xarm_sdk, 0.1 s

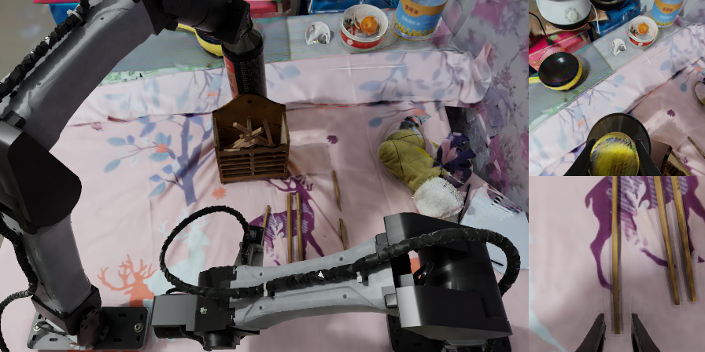R 65 29 46, 41 -9 -91, -17 -99 3, 26. L 459 52 287, 61 -38 -70, -52 -85 1, 34. Camera -89 -3 733, 48 1 -87, 1 -100 -1
right.set_servo_cartesian([64.9, 28.8, 45.9, 178.4, -24.7, -9.0])
right.set_gripper_position(234)
left.set_servo_cartesian([458.9, 51.9, 286.8, 179.2, -45.6, -30.8])
left.set_gripper_position(312)

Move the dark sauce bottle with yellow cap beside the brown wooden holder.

right.set_servo_cartesian([64.8, 28.9, 46.0, 178.4, -24.7, -9.0])
right.set_gripper_position(243)
left.set_servo_cartesian([454.6, 96.9, 286.4, 179.4, -45.3, -31.2])
left.set_gripper_position(0)
